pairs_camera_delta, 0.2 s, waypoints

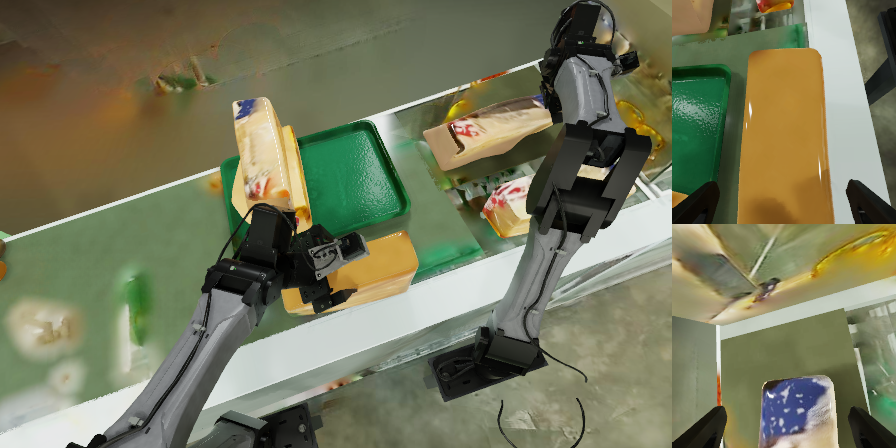R 498 -283 785, 58 -8 81, 20 98 -4, 91. L 12 78 664, 69 3 72, 31 89 -33, 92. Camera 770, -9 -44 -90

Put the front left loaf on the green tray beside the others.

R: position x=+0 y=+0 z=+0 rotation rx=+0.5 ry=-0.1 rz=-0.1 grip=+1 | L: position x=+0 y=-7 z=-1 rotation rx=+1.7 ry=+0.3 rz=+0.2 grip=+1
